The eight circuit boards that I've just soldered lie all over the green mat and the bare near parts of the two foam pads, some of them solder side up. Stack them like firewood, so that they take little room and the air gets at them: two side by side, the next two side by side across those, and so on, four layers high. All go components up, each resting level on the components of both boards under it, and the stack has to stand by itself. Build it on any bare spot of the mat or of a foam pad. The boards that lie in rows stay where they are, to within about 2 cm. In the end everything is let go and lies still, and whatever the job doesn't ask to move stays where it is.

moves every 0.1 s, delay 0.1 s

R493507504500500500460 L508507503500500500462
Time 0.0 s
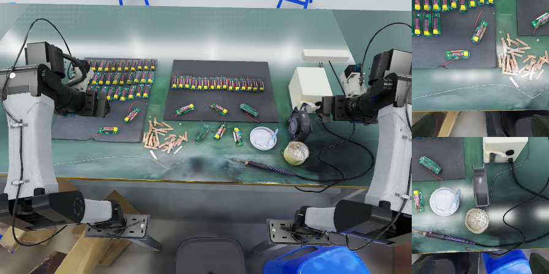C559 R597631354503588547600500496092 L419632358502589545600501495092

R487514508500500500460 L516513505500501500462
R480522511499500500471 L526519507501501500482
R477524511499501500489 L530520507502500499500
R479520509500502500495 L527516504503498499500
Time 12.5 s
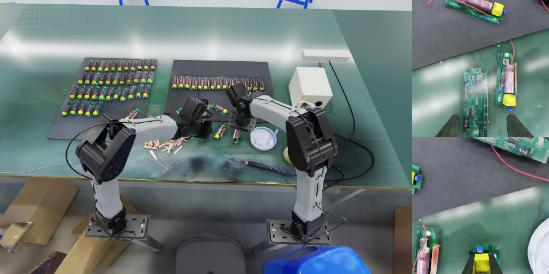C559 R539699387502596529596506472014 L503694380537580546590481461047

R512489497502517502490 L504495509508500514500
R510488498502513501490 L503493509507500510500
R508488499502509501504 L502491509506500505500
R507488500503506500500 L502492508504500503500
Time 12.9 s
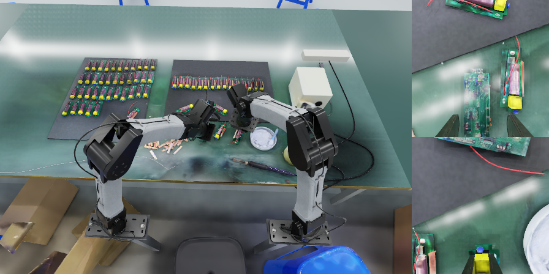C559 R540699386505596528591507460014 L503695381526582550592494461047

R506488500503504500500 L503492507503500501500
R506488500502503500490 L504492506
R506488500502502500490 L505492506
R505489500502502500504 L504494504
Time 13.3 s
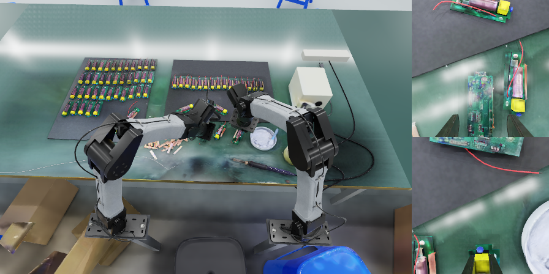C559 R541698386505596529590507458014 L503694382526582551592496461047

R504492500 L502497502
R503497499
R502501498499500500490
R501503498
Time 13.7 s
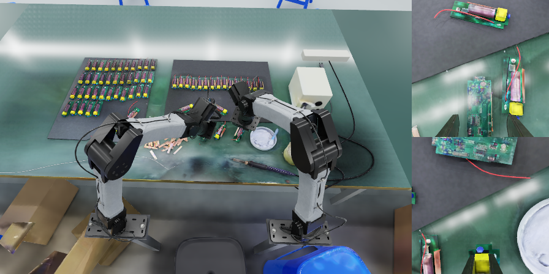C559 R542695386506595531590509457014 L504693382526581552592496461047

R500502499499500500504
R499502499
hold
R499501500500500500490
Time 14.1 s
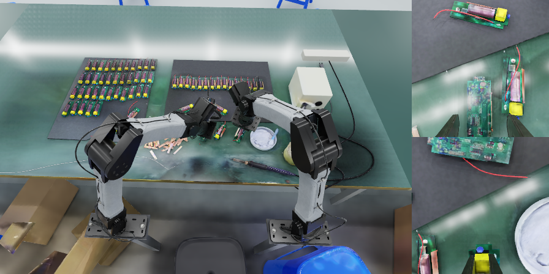C559 R542696386506595530590508456014 L504693382526581552592496461047

hold
R499501500500500500504
hold
hold
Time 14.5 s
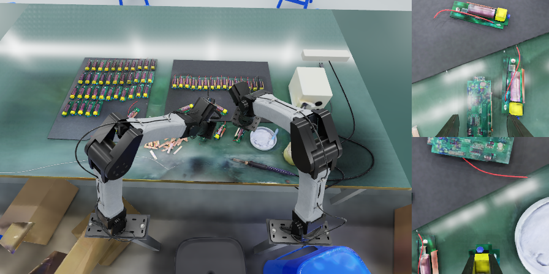C559 R542696386506595530590508456014 L504693382526581552592496461047

R499501500500500500490
hold
R499501500500500500504 L499505498499500501500
L498511497498500502500
